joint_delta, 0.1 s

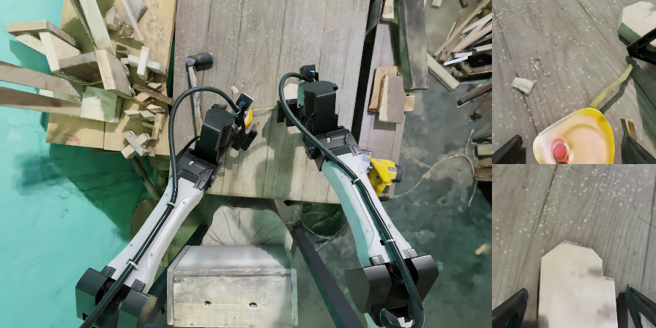R joints 13 171 139 -22 1 6, 647 -150 -118, 58 13 -81, 14 -99 -6, 91. L joints -25 164 125 -10 3 9, 598 15 -102, 58 -33 -75, -55 -83 -7, 91. Camera 492 -31 500, -5 4 -100, 0 -100 -4

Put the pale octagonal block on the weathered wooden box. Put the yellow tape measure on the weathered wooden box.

R500500500500500500497 L500500500500500500497
